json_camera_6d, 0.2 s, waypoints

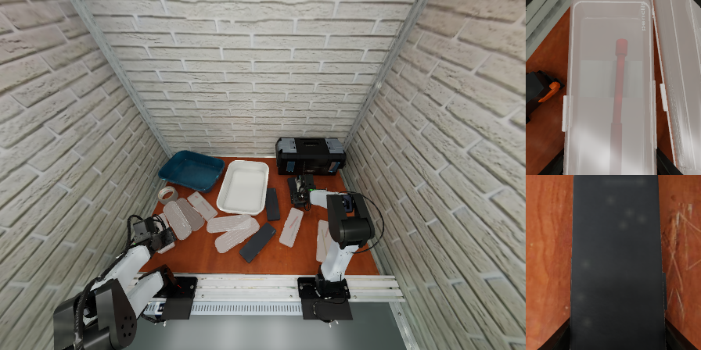R 202 124 911, -7 14 99, 99 -10 8, 69. L -473 306 757, -29 23 93, 82 -44 37, 68. Camera 800, 1 -63 -78
{"right": {"position": [0.202, 0.124, 0.911], "rotation": [-0.107, -0.985, 0.136, 0.992, -0.097, 0.083], "gripper": 0.069}, "left": {"position": [-0.473, 0.306, 0.757], "rotation": [-0.497, -0.866, 0.057, 0.818, -0.445, 0.365], "gripper": 0.068}}

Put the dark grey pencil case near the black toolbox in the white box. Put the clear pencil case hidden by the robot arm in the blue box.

{"right": {"position": [0.202, 0.135, 0.903], "rotation": [-0.108, -0.980, 0.167, 0.992, -0.094, 0.087], "gripper": 0.043}, "left": {"position": [-0.472, 0.297, 0.746], "rotation": [-0.497, -0.865, 0.061, 0.817, -0.444, 0.368], "gripper": 0.044}}
